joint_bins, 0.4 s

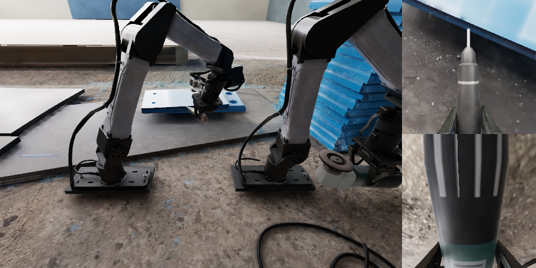R joints -96 85 49 -53 0 -7, -23 -462 41, 1 -2 -100, -100 -2 -1, 59. L joints -54 115 87 -64 -27 -85, 277 -20 67, 35 30 -89, 53 -85 -8, 27. Camera -420 2 427, 84 -3 -54, -3 -100 2

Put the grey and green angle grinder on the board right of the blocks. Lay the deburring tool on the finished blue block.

129 128 128 128 130 129 51 128 129 128 128 127 128 46
